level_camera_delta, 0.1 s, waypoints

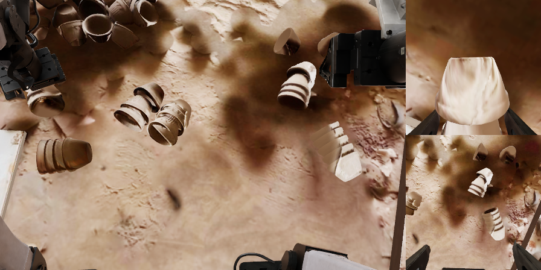R 249 379 278, -4 89 45, 100 1 5, 92. L -306 635 382, -9 98 15, 89 1 46, 70. Camera 681, 7 91 40, 100 -7 0

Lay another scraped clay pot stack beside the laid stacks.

R500500500500500500500 L510442504503500500497
